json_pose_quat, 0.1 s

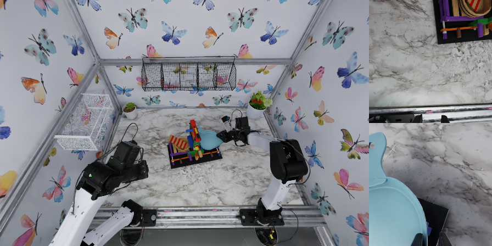R 437 -152 77, 48 58 -66, 53 -79 -31, 16. L 138 232 261, 43 -23 -87, 8 -95 29, 18. Camera -117 68 881, 63 0 -78, -1 -100 0
{"right": {"position": [0.437, -0.152, 0.077], "rotation": [0.248, -0.888, -0.207, -0.327], "gripper": 0.016}, "left": {"position": [0.138, 0.232, 0.261], "rotation": [0.133, 0.966, 0.071, 0.212], "gripper": 0.018}}

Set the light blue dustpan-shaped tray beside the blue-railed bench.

{"right": {"position": [0.426, -0.156, 0.095], "rotation": [0.275, -0.882, -0.205, -0.323], "gripper": 0.017}, "left": {"position": [0.147, 0.217, 0.261], "rotation": [0.163, 0.965, 0.050, 0.200]}}
